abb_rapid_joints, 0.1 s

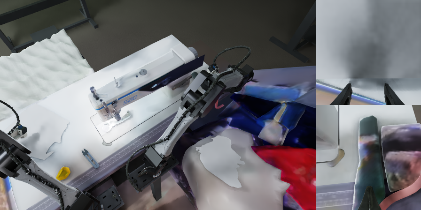R joints -84 135 108 -54 -37 -76, 152 -604 38, 61 -5 -79, -9 -100 -1, 0. L joints 22 134 108 -66 -10 74, 396 331 14, -11 15 -98, -78 -62 -1, 50. Camera -210 -33 862, 45 -30 -84, -58 -81 -2
T_ROB_R: MoveAbsJ [-83.8,135.1,107.7,-54.4,-36.9,-75.6], vmax, fine, tool0;
T_ROB_R: g_MoveTo 0.0;
T_ROB_L: MoveAbsJ [22.4,134.3,107.7,-66.0,-10.2,73.7], vmax, fine, tool0;
T_ROB_L: g_MoveTo 50.2;

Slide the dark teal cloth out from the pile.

T_ROB_R: MoveAbsJ [-83.6,136.6,103.9,-48.9,-36.7,-75.0], vmax, fine, tool0;
T_ROB_L: MoveAbsJ [20.8,135.9,110.4,-68.7,-9.8,71.6], vmax, fine, tool0;
T_ROB_L: g_MoveTo 49.1;
